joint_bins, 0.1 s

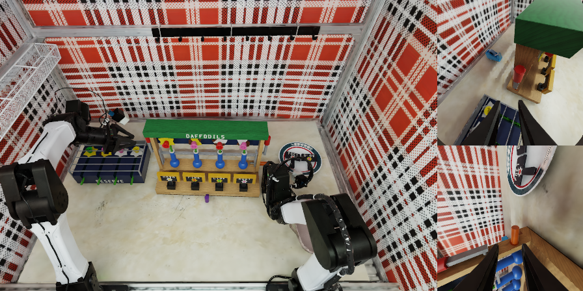R joints 13 91 28 38 14 97, 403 -254 102, 90 -4 -43, -43 3 -90, 38. L joints 9 115 100 -56 54 67, 457 241 204, 32 -77 -56, -92 -39 1, 30. Camera -130 -72 877, 64 1 -77, 0 -100 -1

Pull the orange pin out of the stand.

128 128 128 129 129 129 106 129 129 129 127 128 129 82
